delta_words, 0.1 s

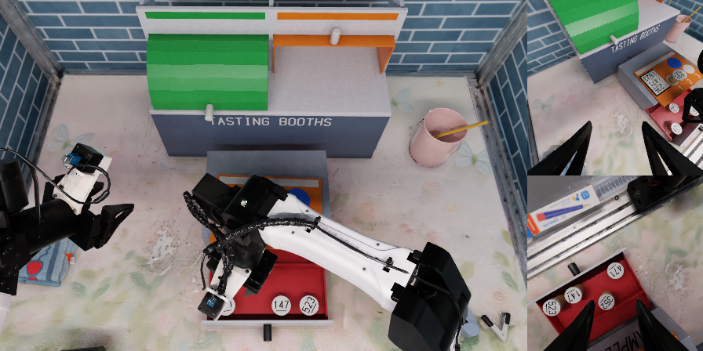R -57 736 159, -23 92 -30, -87 -6 48, 54. L -252 610 268, 44 65 61, 81 -1 -58, 66. Camera 867, -1 89 45, 100 1 0

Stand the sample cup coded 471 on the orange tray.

R left 4 down 17 near 12 ccw 10 tipright 3 close 1 L right 1 up 2 tipaway 1 open 1
